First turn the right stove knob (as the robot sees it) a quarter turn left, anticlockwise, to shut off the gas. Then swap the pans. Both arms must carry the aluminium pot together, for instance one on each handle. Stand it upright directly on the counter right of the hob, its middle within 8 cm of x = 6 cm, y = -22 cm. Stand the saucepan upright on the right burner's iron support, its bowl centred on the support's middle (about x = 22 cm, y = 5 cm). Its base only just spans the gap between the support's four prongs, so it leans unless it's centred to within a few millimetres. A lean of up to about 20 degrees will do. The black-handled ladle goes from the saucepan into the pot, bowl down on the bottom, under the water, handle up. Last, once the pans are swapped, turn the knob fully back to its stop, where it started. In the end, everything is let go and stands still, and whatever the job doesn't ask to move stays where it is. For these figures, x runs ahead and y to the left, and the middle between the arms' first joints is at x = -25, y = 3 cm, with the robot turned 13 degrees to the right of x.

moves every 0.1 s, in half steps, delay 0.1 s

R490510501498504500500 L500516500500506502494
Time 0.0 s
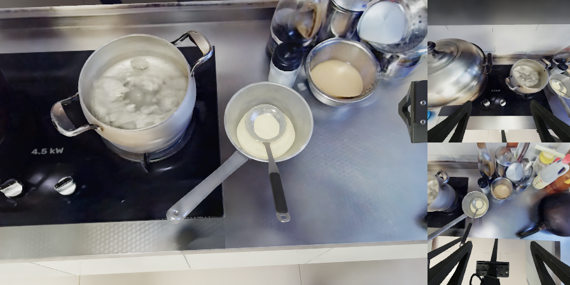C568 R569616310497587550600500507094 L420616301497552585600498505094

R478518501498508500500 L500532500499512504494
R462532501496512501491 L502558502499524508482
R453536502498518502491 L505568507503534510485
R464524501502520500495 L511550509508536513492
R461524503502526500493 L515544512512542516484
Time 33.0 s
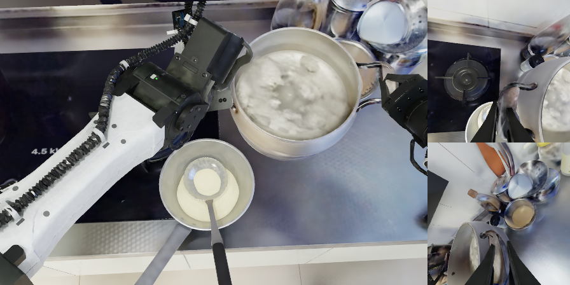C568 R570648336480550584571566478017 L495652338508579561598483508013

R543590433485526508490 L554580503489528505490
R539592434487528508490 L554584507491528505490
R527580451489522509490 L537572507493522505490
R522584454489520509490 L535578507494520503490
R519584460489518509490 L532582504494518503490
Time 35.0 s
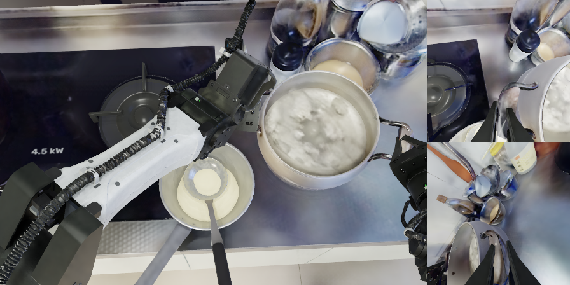C568 R582669321501548588565566463017 L510673340521579558598485484013

R492562483484502512490 L494554485490500503490
R490564483482502514490 L494556485488500502490
R490560483482502514490 L494552485488500502490
R492546485484502512490 L495536489490500503490
R493528489491502511490 L497516496
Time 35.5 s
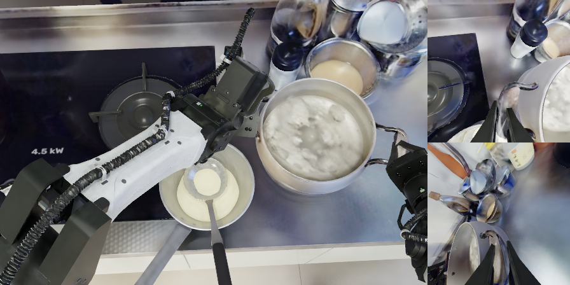C568 R582675319501553585564565459017 L509680338521582554598485485013

R495512495495502509490
R496506498497502510490 L498496502
R494506497497502510490 L498496502
R496514498494502511490 L498496502500500502490
R494520499492500513490 L498498502497500506490
R494530497490500513490 L496504499493500507490
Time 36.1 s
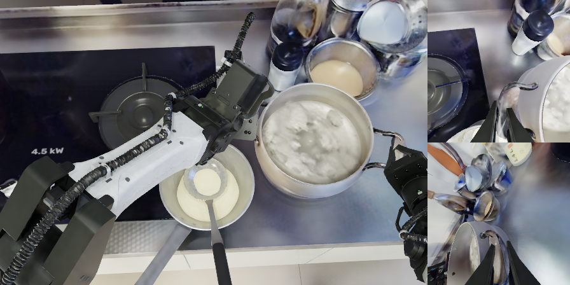C568 R581677319500554584563565458017 L509681338520583553598486485013

R495532495488500513490 L498506500491500509490
R497526496491502511490 L498506500493502509490
R497522494493502507490 L498508498493502507490
R495528489491502507490 L495516493493500507490
R496534487489502509490 L495524491491502507490
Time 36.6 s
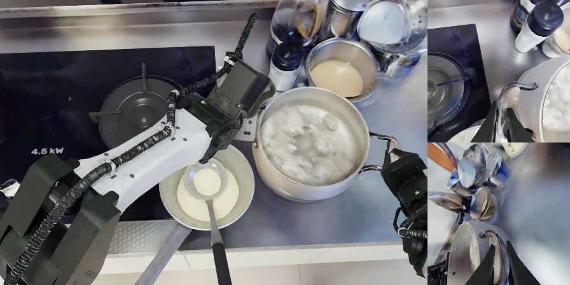C568 R581680319498557582561566456017 L508682338517584551598489485013

R494534485489502509490 L495524489491502507490
R494534483487502506490 L495524489491502507490
R494536481487502506540 L495524489491502507535
R494536481485502506540 L496524487491502507535
R495538477485504508535 L496526483489504507526
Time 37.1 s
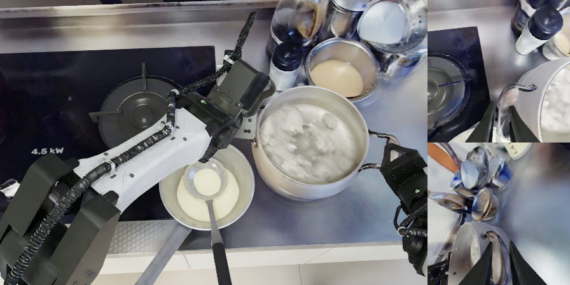C568 R582677321499551586564567461055 L509678343518580557598487488046

R490558466474506517506 L492554457476508513500
R489564462471506518500 L489566444470510516500
R489562462471506518500 L489566444470510516500
R488558464474506517500 L487562448472510515500
R490550468476504513500 L488556454474508513500
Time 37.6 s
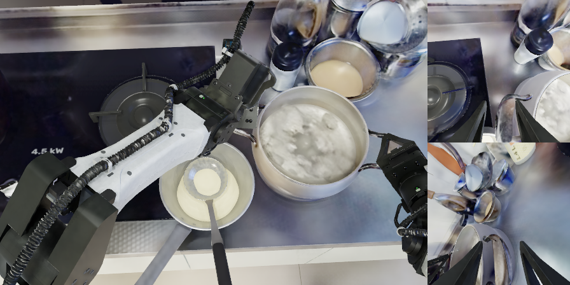C568 R581679320498553585562567460060 L508679342517581556599488488046

R491540473478504511500 L489542460480508512500
R495530479483502508500 L490530468485506508500
R497508473490502503500 L491512475491504507500
R502484468496500499500 L492496481
R501452458503498494500 L494474483500500502500
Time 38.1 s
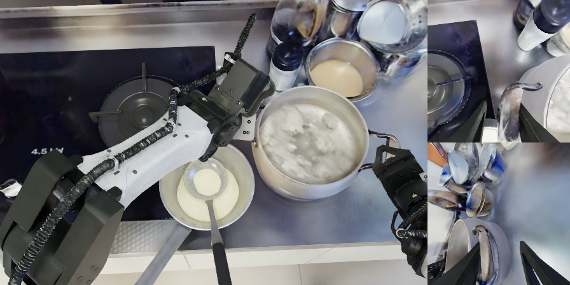C568 R581683316497560580558566452060 L507684337515587548599491486046

R496432451507494491500 L494456485504500499500
R485436446505488491500 L492444481
R461450443495482491500 L489432476506498497500
R443460444487476490500 L483420474506498497500
R430452449483472490500 L481412477509496495500
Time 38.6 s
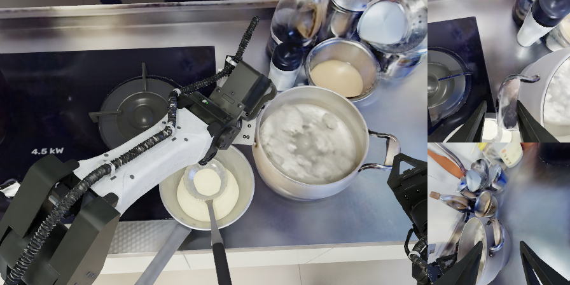C568 R580671306501556583561565455060 L507681334515587547598491485046

R444454467489476491500 L483420488509494495500
R446452465488478486500 L473428488511494495500
R447456459486480484500 L461438487511492495500
R439442454486478482500 L449438485510490497500
R458446464492486483500 L458436495513490496500
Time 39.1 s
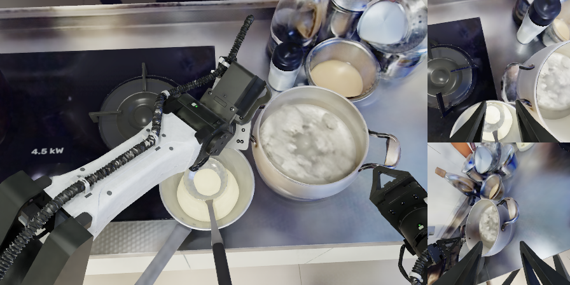C568 R568663300491562578571559461060 L503676329514588546598492485046

R461448461492488483495 L452434500515490496507
R459452456490488483495 L439438500514488498507
R450440451490486481500 L428442497514486500500
R468444464496492483500 L441442502516488500500
R471452460494496483500 L441442500516490500500
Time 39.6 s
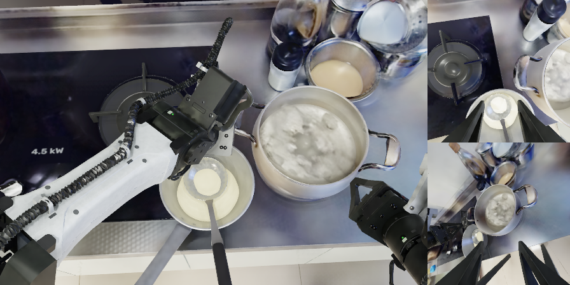C568 R555653293484567572582550472056 L495672326513587547599492488053

R470462454492496483500 L436444500516490502500
R452454449492490481500 L426444496516488502500
R474460464496498485500 L437444502516488502500
R482472467494504483500 L437444500516488502500
R480482465495504479500 L434446497516488504500
